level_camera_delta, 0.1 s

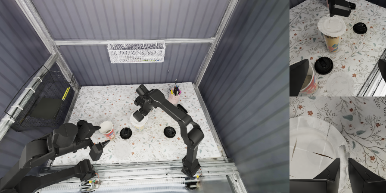R -11 710 442, -23 95 21, 67 0 74, 7. L -203 573 235, 61 60 52, 66 -1 -75, 84. Camera 898, -1 78 63, 100 1 0

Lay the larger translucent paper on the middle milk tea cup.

R500499500500500500515 L500500500500500500500
